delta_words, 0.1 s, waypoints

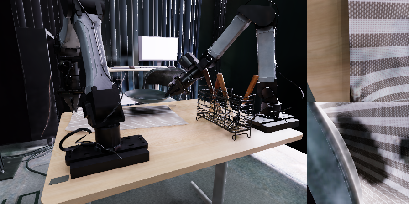R 68 166 810, -79 61 -12, 60 79 7, 7. L -326 205 692, -2 100 2, 97 2 24, 9. Camera 249, 0 24 97, 100 0 0

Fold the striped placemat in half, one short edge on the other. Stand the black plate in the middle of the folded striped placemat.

R right 40 down 13 tipnear 1 ccw 2 tipright 2 close 7 L right 5 up 31 near 5 tipnear 1 tipright 1 close 9
